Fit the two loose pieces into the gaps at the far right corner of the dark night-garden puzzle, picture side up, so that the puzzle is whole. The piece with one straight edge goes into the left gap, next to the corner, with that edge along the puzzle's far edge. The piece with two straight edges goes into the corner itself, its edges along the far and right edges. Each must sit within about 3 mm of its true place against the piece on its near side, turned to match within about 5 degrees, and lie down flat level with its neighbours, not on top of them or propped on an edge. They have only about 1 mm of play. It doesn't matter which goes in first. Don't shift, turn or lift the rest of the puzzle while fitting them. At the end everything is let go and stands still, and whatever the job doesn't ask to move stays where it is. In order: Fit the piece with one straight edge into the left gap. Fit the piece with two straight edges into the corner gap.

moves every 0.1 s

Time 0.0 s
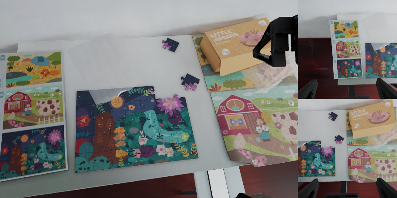C564 R562575309492590544599503512095 L426573291495588547599498513095

R499507502498497498481
R497514503497494497481
R495527507494489496490
R491538511492484496500
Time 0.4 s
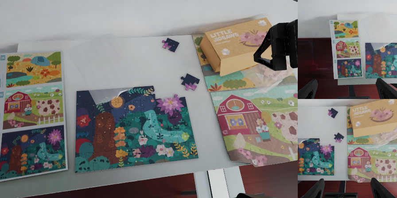C564 R561579310492591540599502516076 L426573291495588547599498513095

R490536512493483497500
R488536516494482497500
R485534518496481497500
R482535519496480498500
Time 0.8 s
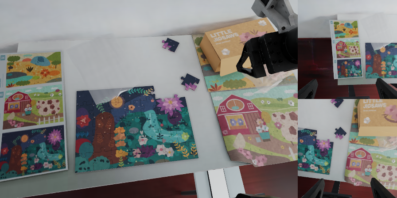C564 R559591314490595530595500531076 L426573291495588547599498513095

R481537520495480498500
R481537522495481498500
R480537522495481498500
R479538521494481497500
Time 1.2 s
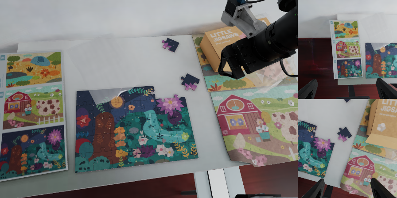C564 R554603321488597521588500547076 L426573291495588547599498513095

R480538520494481497500
R481538519494481496500
R483538519495481495500
R483537520495480495500
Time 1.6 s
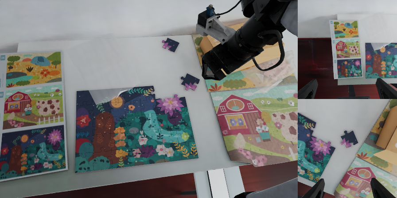C564 R549617326489599511579502562076 L426573291495588547599498513095

R484535520496481495500
R486535519496480494500
R488536516497480494500
R489533513497481494500
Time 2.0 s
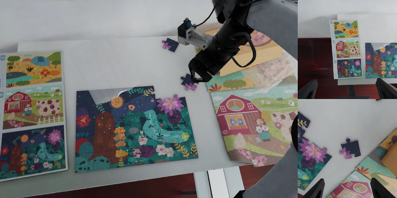C564 R545629331493600504567502574076 L426573291495588547599498513095

R492531509497483494500
R494526507497485495500
R496522505498486495500
R496518503498488496500
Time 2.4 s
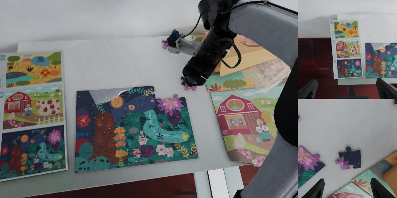C564 R544638334497600502557500582076 L426573291495588547599498513095

R496516501498490496500
R496513500497492497500
R497513498497493498500
R498513497497494498500
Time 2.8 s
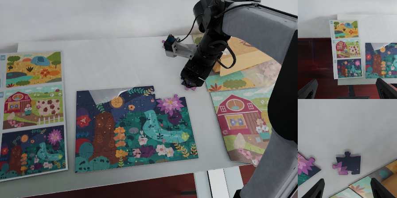C564 R543641335499600502552499586076 L426573291495588547599498513095

R498512497497495499500
R498514495497496499500
R497515493496496499500
R498512491496497498500
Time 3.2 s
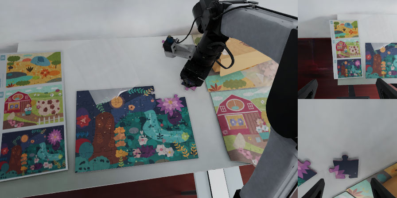C564 R543643336499600503550498587076 L426573291495588547599498513095

R498510491495497499500
R498509490495497499500
R498508490495498499500
R498508490495498499500
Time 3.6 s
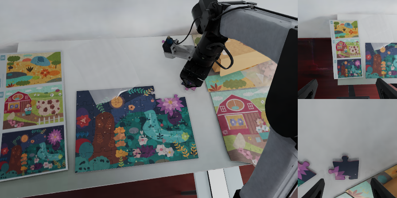C564 R543643336500600503549498587076 L426573291495588547599498513095

R498507491495498499500
R499505492496499499500
R500502494
R501500496
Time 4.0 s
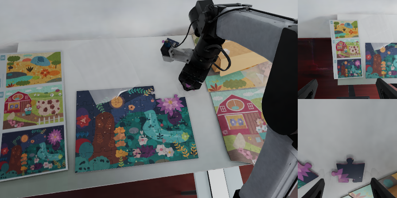C564 R542645335500600500548500588076 L426573291495588547599498513095

R501499497
hold
hold
hold
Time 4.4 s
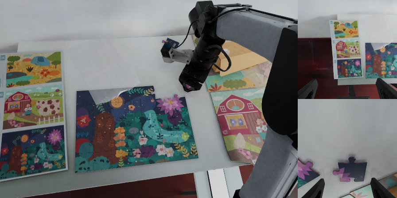C564 R543645334501600498548501588076 L426573291495588547599498513095

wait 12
R499502502
R498505503
R498507504501501500500
R498509504
R499512503
R499513503
R499515503
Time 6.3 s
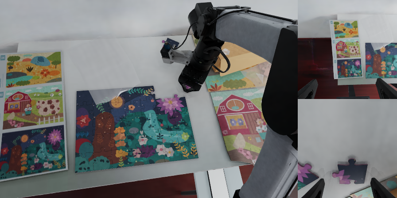C564 R543646334501600499548500588076 L426573291495588547599498513095

R499513503
R499512502
R499510502
R499509502
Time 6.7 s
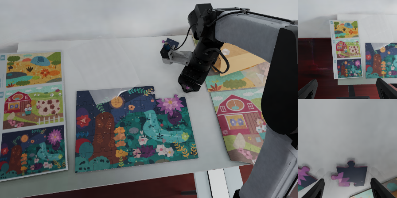C564 R542647334501600500548500588076 L426573291495588547599498513095

R499509502
R499507501
R499504501
hold
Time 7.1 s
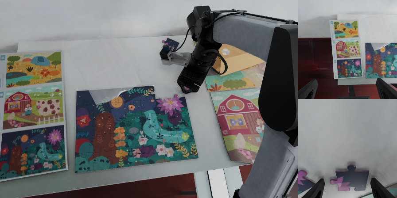C564 R542649334501600499548501587076 L426573291495588547599498513095

hold
R500501501500500500476
R500501501500500500476
R500501501500500500486
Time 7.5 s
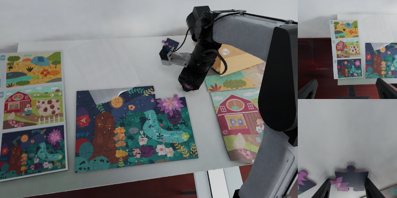C564 R542649334501600499548501587056 L426573291495588547599498513095

hold
hold
hold
R500501501500500500506
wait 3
R500493501
R500486501
R500483501500499500500
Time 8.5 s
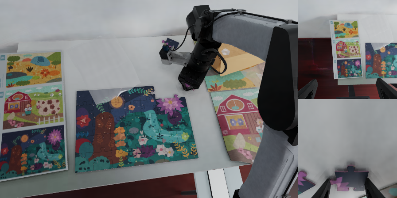C564 R542649335501600499548500587056 L426573291495588547599498513095

R500481500500497500500
R496476495499491500500
R492471491499485500500
R482468487499480500500
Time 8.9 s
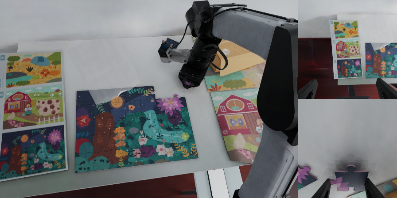C564 R541646335501600498543501590056 L426573291495588547599498513095

R475466484500477501500
R468465481501475501500
R464464479502475501500
R465467480503476501500
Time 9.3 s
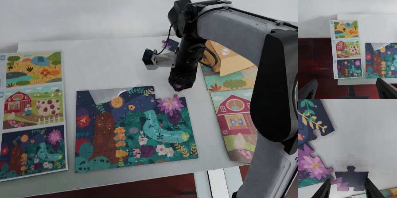C564 R530642330502600497520503598056 L426573291495588547599498513095

R467471480502476501500
R476476484502477501500
R483481486501477501500
R492488491502480501500
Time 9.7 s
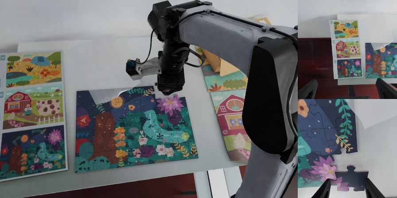C564 R521641326503600497498503600056 L426573291495588547599498513095

R497494493502483501500
R500495495502488501500
R500497497502492502500
R499497499502495502500
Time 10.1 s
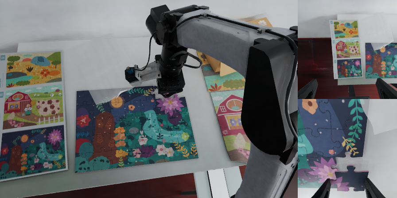C564 R521643325503600497488503599056 L426573291495588547599498513095

R499498498502497502500
R500499497501497501500
R500501496
R500501496
